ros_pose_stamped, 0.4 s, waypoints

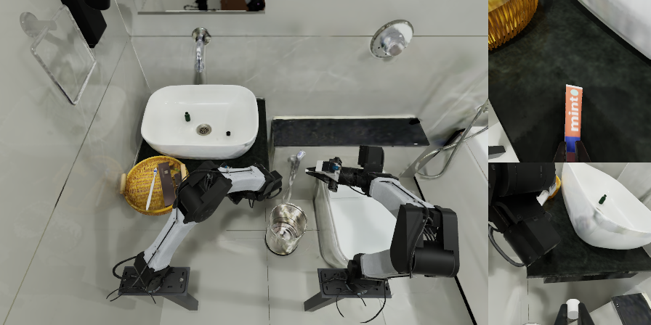R 313 -185 160, 36 87 -34, 90 -22 38, 10. L 338 101 15, 47 63 -61, 81 -59 1, 8. Camera -151 20 905, 56 1 -83, 1 -100 -1
right_pose: {position: {x: 0.3127, y: -0.1850, z: 0.1599}, orientation: {x: -0.568, y: -0.588, z: -0.534, w: 0.214}}
right_gripper: {position: 0.0096}
left_pose: {position: {x: 0.3381, y: 0.1006, z: 0.0150}, orientation: {x: -0.800, y: -0.408, z: -0.394, w: 0.194}}
left_gripper: {position: 0.0084}

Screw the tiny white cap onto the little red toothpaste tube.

right_pose: {position: {x: 0.3129, y: -0.1850, z: 0.1600}, orientation: {x: -0.568, y: -0.588, z: -0.535, w: 0.214}}
right_gripper: {position: 0.0021}
left_pose: {position: {x: 0.3273, y: 0.0969, z: 0.0232}, orientation: {x: -0.803, y: -0.403, z: -0.395, w: 0.193}}
left_gripper: {position: 0.0000}
